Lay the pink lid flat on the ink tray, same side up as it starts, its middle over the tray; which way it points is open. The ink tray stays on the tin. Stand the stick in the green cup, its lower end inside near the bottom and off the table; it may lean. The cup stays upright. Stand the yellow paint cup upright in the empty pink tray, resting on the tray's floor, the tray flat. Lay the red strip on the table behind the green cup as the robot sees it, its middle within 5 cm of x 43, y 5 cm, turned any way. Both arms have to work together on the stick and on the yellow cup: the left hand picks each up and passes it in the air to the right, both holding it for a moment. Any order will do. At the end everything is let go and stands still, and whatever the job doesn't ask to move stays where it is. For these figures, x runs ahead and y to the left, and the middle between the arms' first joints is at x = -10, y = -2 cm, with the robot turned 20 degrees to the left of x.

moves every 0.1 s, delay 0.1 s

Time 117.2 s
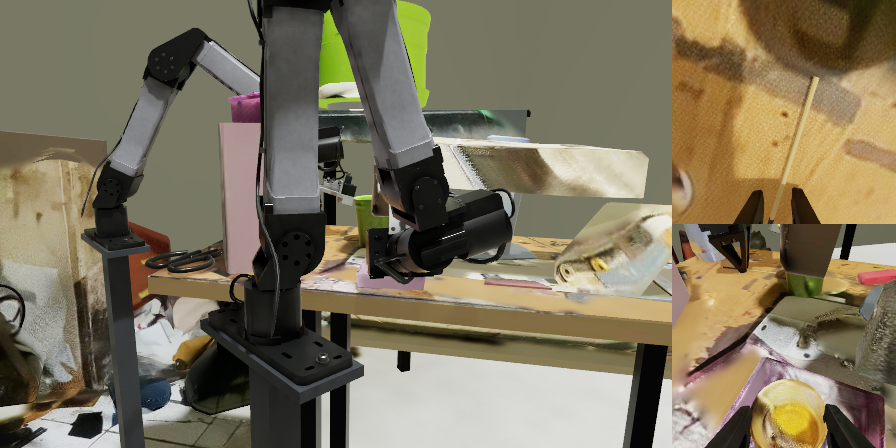C512 R519552429486532594599500514047 L484561502517599502511500401019

R501503499 L503507500
R502503499 L503507500
R501503499 L503507500
R501503499 L503507501
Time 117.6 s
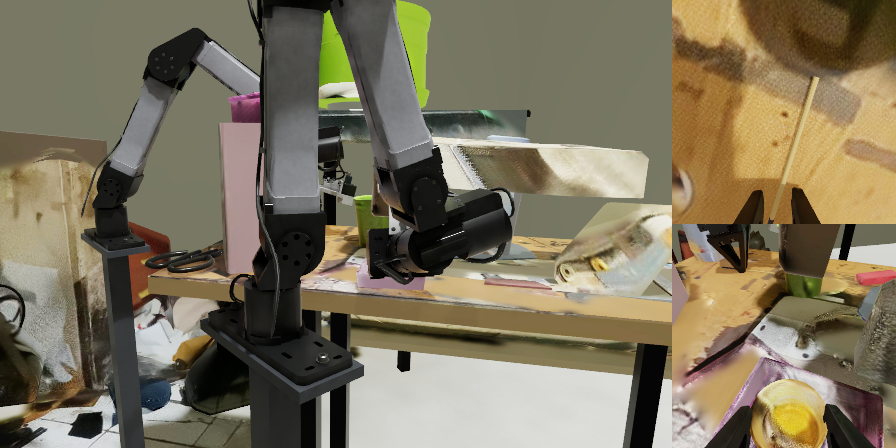C512 R519552429487532594599500514047 L484561502517599502511500401019

R501503499 L503507501
R501502499 L503507500
L503507500
L503507500
R501501499499500500514 L503507500501500498494
R500501500499500500510 L503507500501500498494
R499498501501499500505 L503507500500500498490
R498494502504498501500 L502507501500500498492
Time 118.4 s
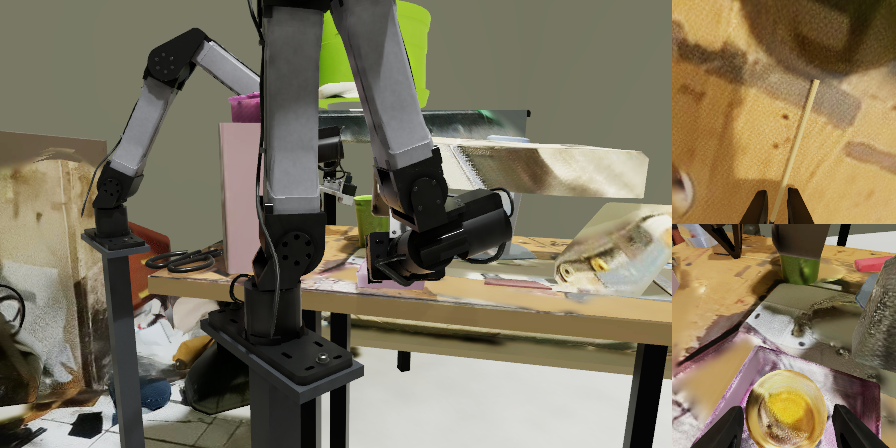C512 R520554428489537592599499512057 L485561502518598502511500401012

R498493502504498501500 L501507500500500499494
R498493502504498501500 L499507500
R498493503504498501500 L498507500
R498493502504498501500 L498507500
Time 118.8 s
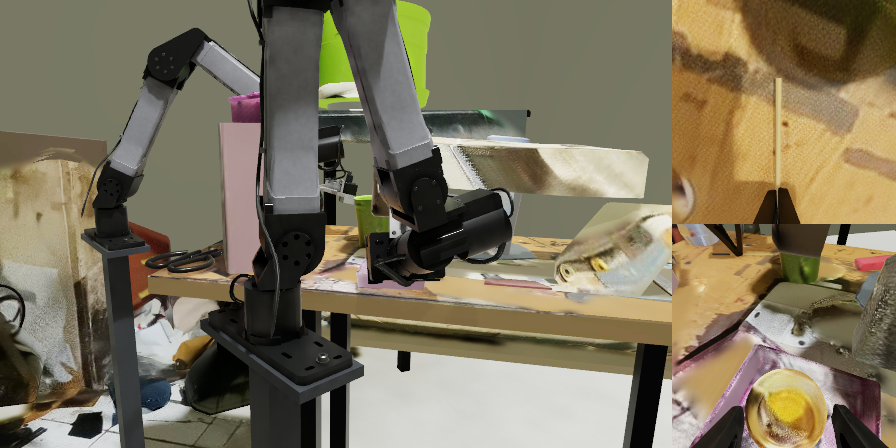C512 R520554428489537592599499512057 L486561502519598502511500401002

R499494502504499501500 L498507500
R501490499 L498498500
R502486497 L498488500
R502481494 L498482500
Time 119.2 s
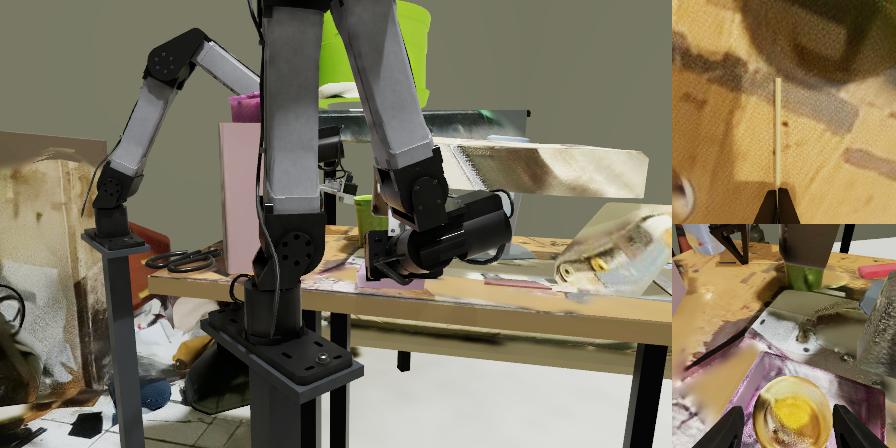C512 R519553428487534593599500514057 L486561502519598502511500401002

R502477491 L499477500
R499483493 L501477500
R496491495 L503478500
R494498497 L503480500
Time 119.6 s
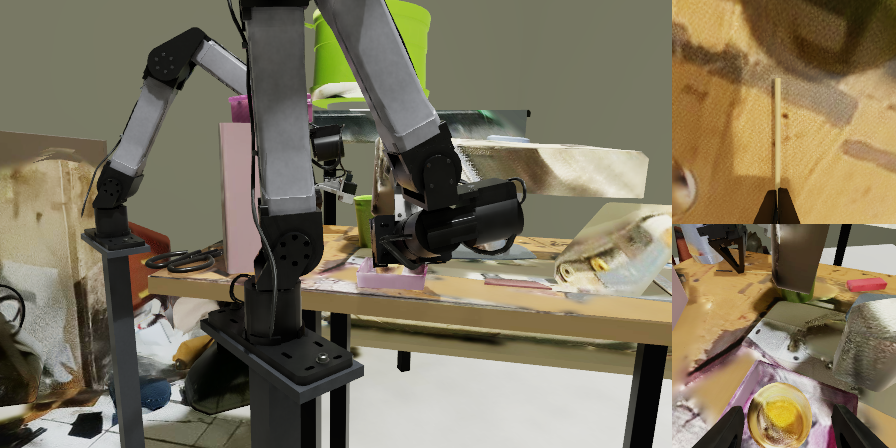C512 R520547426488533594599498514057 L485560502517599502511500401002

R497499498 L504481500501500497500
L505481500501500496500
R501498499 L506480501501500496500
R501498500 L506481500500500496500
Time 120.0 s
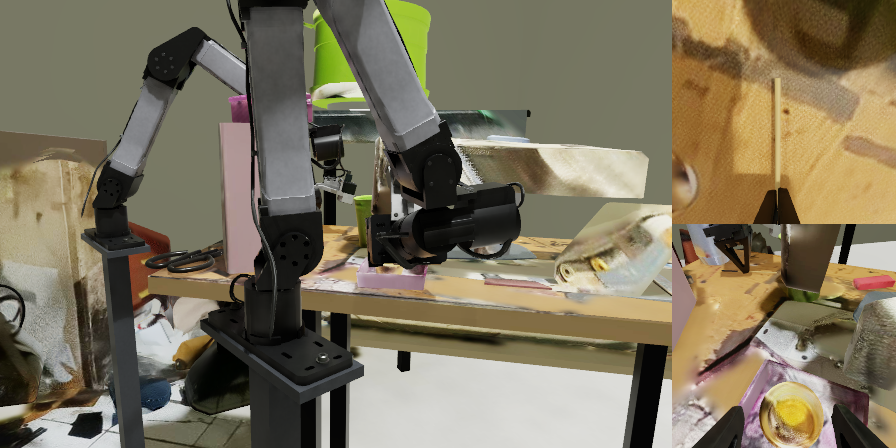C512 R519547426486533593599500514057 L484560502516599502511500401002

R502498500 L505484500500500496500
R502499500 L502489500
L500496500
hold
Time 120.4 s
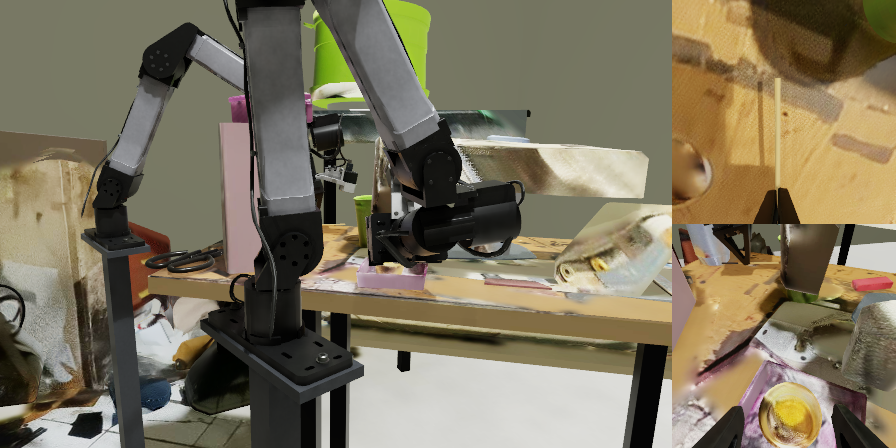C512 R519546426487533593599499514057 L486555503520598503511500401002

L499503500
L500503500
L500503499
L500503499
L500503499
L500503500
L499503500
L499503499
L499503499
L498503499
L498503500
L498503500
L498503499
L498503499
R494486503496502503500 L504490502502498499500
R488472505493505507500 L510478505503497496500
R480456508489508512500 L519457505505497489500
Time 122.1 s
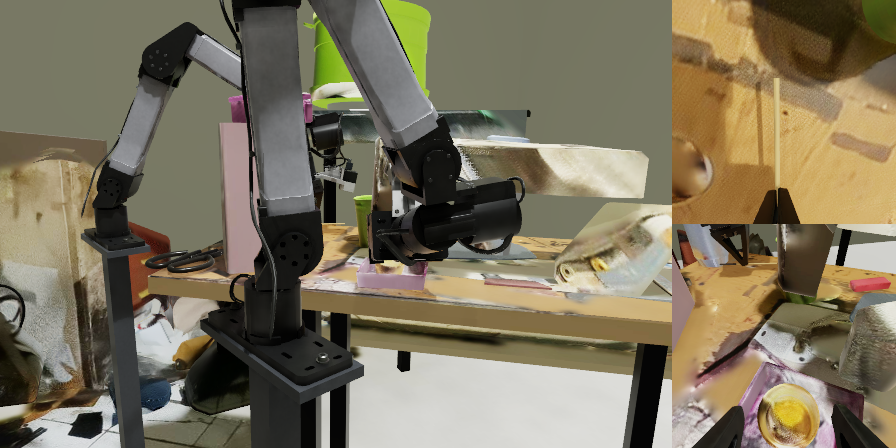C512 R519544426488533593599499513057 L486554503520598503512500401002

R473451510485511519500 L528439504507498483500
R472452510482514526500 L526430499506502477500
R475454508480517529500 L524425493504505473500
R480463507480518529494 L519435490502508474500
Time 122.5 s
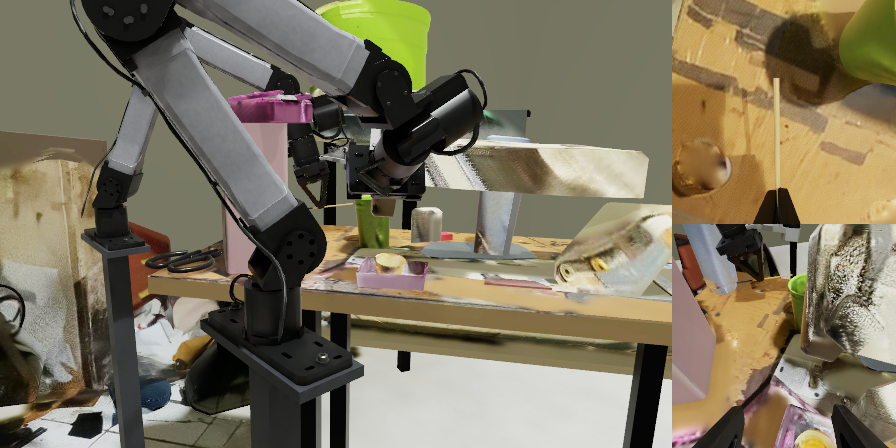C512 R511523431490540591599506509057 L491542503531595506513502401002

R485471505480518527494 L517450489501509476500
R490477504482517523494 L514465488500510479500
R494477507483517519491 L514472485499512480500
R497475512484516517493 L516469483498513478500
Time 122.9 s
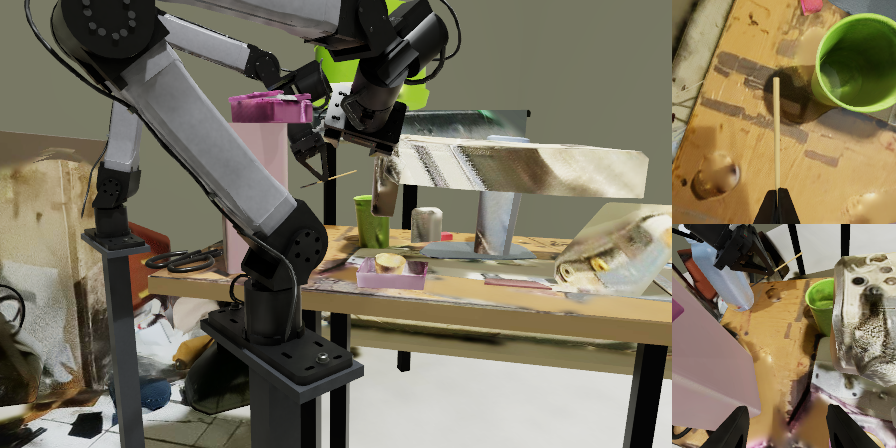C512 R504509434488550586596528497049 L492530501547588505508501400002

R500476514485515515500 L518465483498513477500
R508479520485516515493 L519463482498514475500
R512483525484516514494 L519464481497514475500
R514484527485515512500 L518466482497514475500
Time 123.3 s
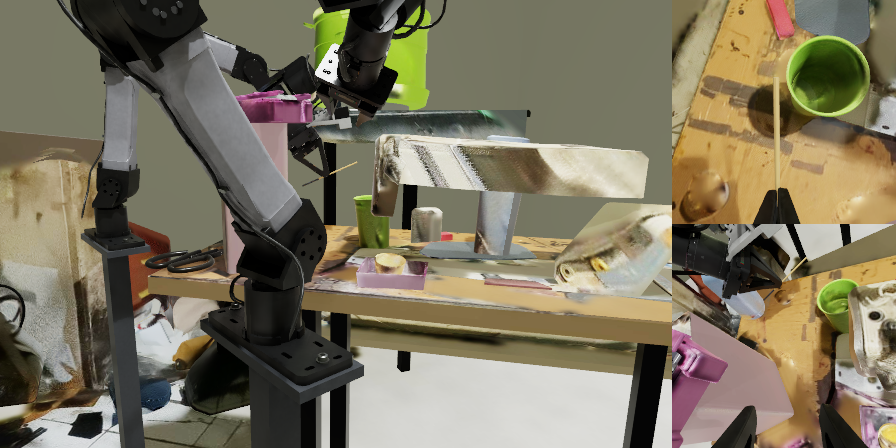C512 R501498440486558581590541486040 L493527498558581498499498400002

R517488532487514510493 L518466482497514475500
R519493533488514509494 L518465483498514475500
R520495537488513508500 L518464482498514474500
R518500540489512507493 L519464482497514474500
